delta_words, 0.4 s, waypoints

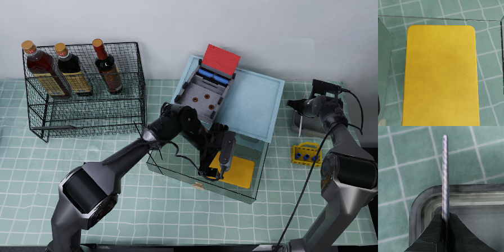R 411 868 480, 10 89 44, 96 2 -27, 4. L 107 764 260, 54 82 -17, -29 -1 -96, 99. Camera 937, 1 90 43, 100 -1 0

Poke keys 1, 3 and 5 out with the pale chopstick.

R right 2 down 9 away 3 tipaway 1 ccw 1 tipright 1 close 4 L right 0 open 1
